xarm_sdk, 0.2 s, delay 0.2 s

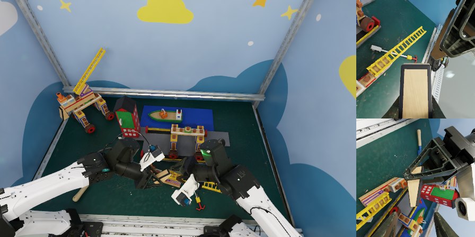R 158 -82 250, 20 78 -60, 33 52 79, 48. L 146 -23 207, -6 -81 -58, -80 -32 52, 31. Camera -115 -76 901, 62 -1 -78, 3 -100 3
right.set_servo_cartesian([157.6, -82.3, 250.2, 127.1, -8.8, 158.9])
right.set_gripper_position(438)
left.set_servo_cartesian([145.8, -22.6, 206.7, 138.5, -38.9, -39.2])
left.set_gripper_position(283)

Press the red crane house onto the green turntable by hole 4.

right.set_servo_cartesian([161.7, -105.6, 245.8, 136.4, -15.6, 142.1])
right.set_gripper_position(568)
left.set_servo_cartesian([153.7, -7.8, 209.1, 141.8, -46.6, -41.6])
left.set_gripper_position(0)
